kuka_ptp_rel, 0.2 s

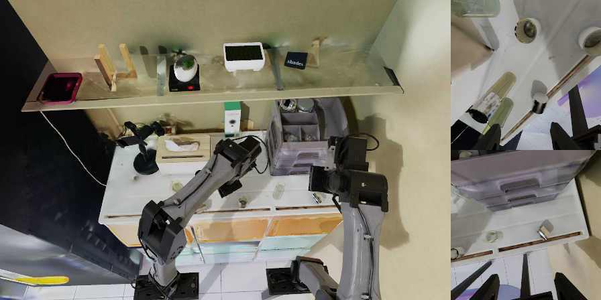R joints -11 64 88 -83 2 0, 228 -264 249, 49 -11 -87, -20 -98 2, 57. L joints -42 103 101 -87 -17 18, 280 33 137, 21 22 -95, -84 -47 -29, 52. Camera -86 33 903, 55 -3 -84, -5 -100 0

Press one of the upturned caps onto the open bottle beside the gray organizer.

R: PTP_REL {A1 -0.31, A2 0.09, A3 -0.47, A4 0.23, A5 -0.41, A6 -0.10}
R: GRIP(58.3)
L: PTP_REL {A1 -1.13, A2 1.80, A3 -0.96, A4 1.91, A5 3.50, A6 -4.59}
L: GRIP(50.6)
